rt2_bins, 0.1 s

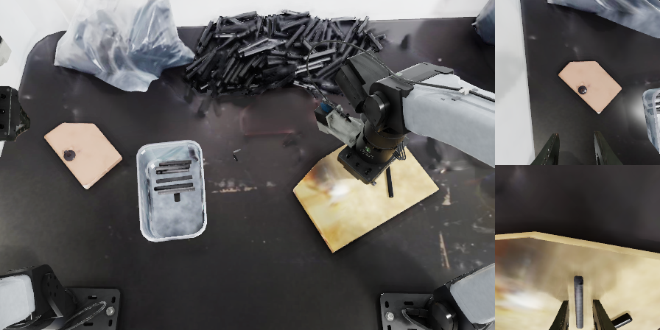R 243 -196 28, 0 -2 -100, 71 -71 2, 24. L 251 349 177, 32 0 -95, -1 -100 0, 34. Camera -31 -12 706, 38 3 -92, 2 -100 -2

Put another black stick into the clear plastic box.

0 128 128 128 128 127 125 186 128 128 128 128 128 128 160
